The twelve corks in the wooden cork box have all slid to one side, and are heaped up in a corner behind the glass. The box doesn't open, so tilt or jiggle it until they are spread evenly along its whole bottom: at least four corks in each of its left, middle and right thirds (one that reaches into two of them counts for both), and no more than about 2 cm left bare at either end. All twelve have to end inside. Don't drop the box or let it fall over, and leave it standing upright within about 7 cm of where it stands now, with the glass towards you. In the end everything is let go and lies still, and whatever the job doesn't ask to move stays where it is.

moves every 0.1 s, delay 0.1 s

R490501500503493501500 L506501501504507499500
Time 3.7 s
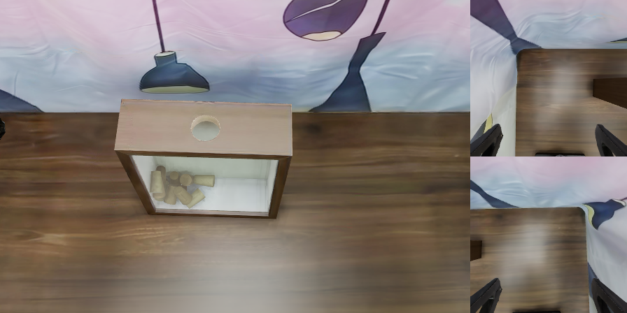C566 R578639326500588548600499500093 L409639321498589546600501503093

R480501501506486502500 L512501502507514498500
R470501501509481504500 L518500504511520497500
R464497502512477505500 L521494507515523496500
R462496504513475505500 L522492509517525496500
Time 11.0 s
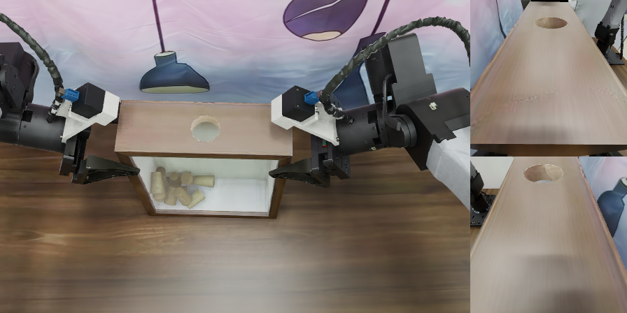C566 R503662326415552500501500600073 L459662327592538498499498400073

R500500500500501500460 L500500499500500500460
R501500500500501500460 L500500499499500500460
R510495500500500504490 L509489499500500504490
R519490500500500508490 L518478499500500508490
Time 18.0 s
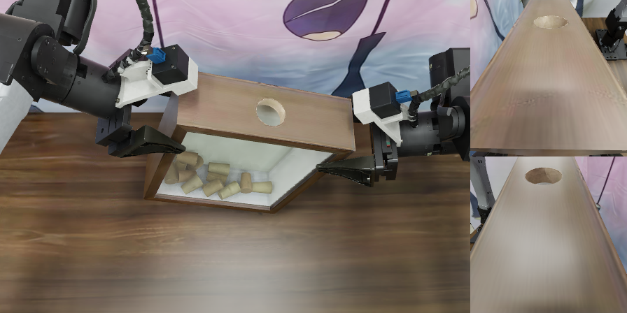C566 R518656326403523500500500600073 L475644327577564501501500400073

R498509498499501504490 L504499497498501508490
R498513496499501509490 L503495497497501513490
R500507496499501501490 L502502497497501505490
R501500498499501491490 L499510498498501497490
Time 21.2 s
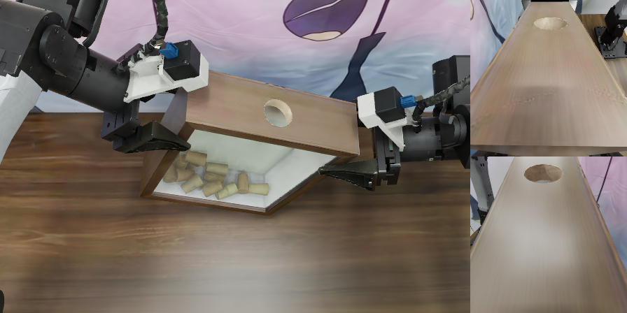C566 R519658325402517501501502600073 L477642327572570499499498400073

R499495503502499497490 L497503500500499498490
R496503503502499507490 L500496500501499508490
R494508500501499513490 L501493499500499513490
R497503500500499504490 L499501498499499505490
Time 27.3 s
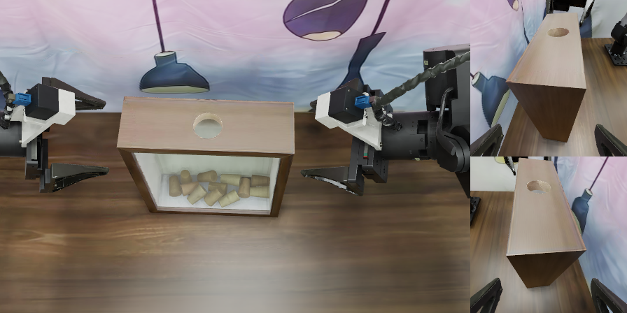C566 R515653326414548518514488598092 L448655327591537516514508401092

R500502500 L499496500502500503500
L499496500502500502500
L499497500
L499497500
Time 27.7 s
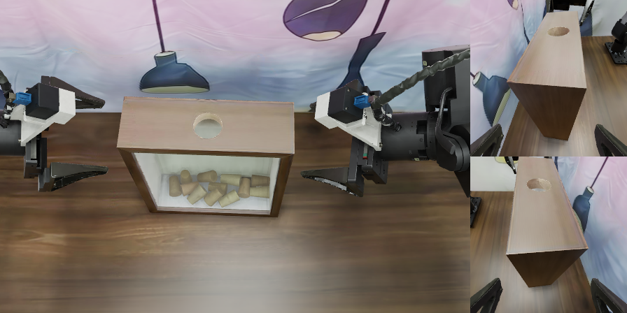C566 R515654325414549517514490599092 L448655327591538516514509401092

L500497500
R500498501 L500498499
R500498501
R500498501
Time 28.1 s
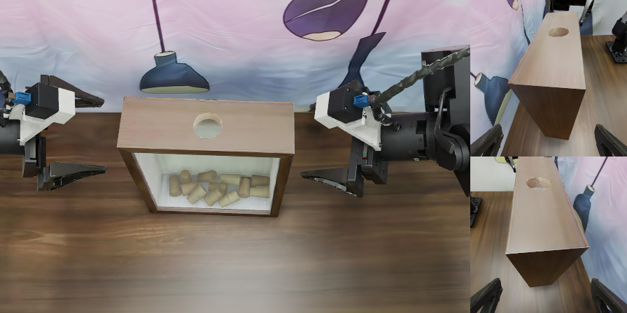C566 R515654325414549517514491599092 L448654327591539517514510401092

R500498501
R500498501
R500498501
hold
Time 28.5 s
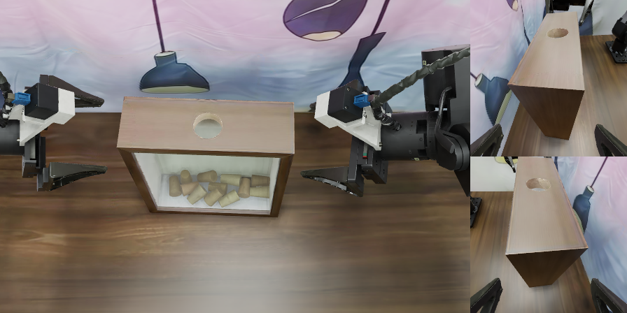C566 R515654326414549517514491599092 L448654327591539517514510401092

hold
hold
hold
hold
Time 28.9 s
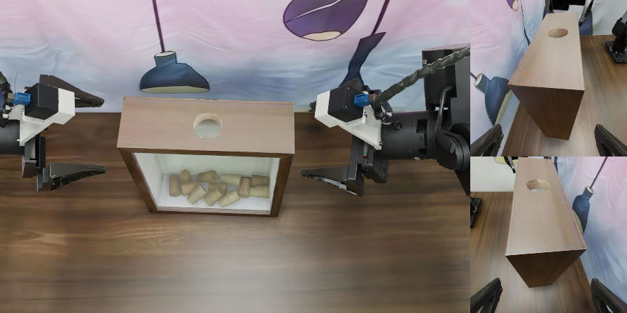C566 R515653326414549517514490599092 L448654327591539517514510401092

hold
hold
hold
hold
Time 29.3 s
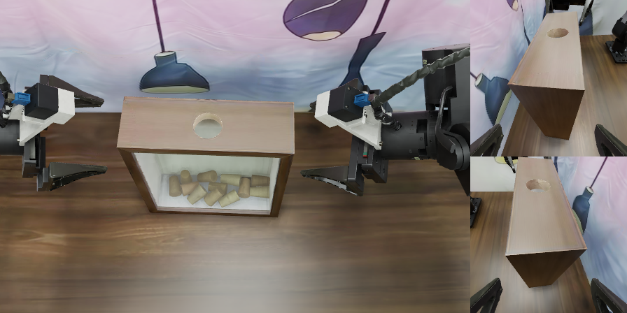C566 R515653326414549517514490599092 L448654327591539517514510401092

hold
hold
hold
hold
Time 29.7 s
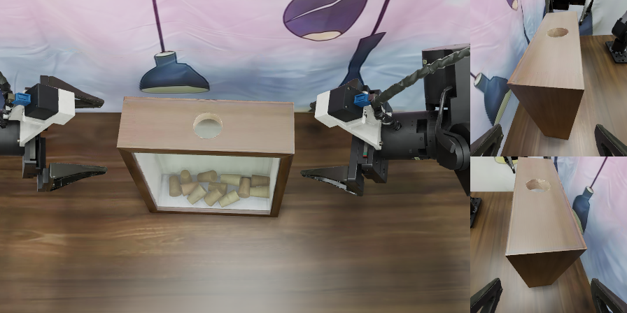C566 R515653326414549517514490599092 L448654327591539517514510401092

done
